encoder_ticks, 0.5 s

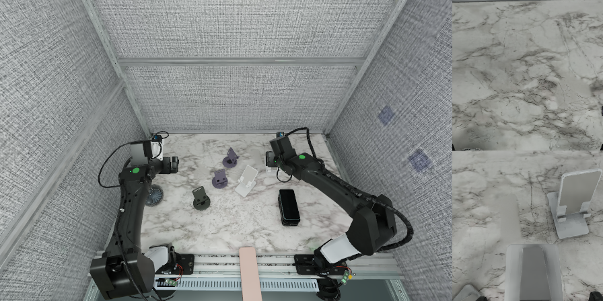R joints 29 89 73 -33 22 21, 398 -154 197, 72 -3 -69, -2 -100 2, 64. L joints 9 68 66 -43 9 8, 338 329 247, 73 -5 -68, -6 -100 1, 98. Camera -127 67 876, 64 1 -77, 0 -100 -1
2381,3057,2883,1675,2293,2290,64,2149,2816,2803,1561,2150,2137,98

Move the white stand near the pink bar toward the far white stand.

2355,3382,3200,1757,2247,2255,23,2149,2816,2803,1561,2150,2137,98
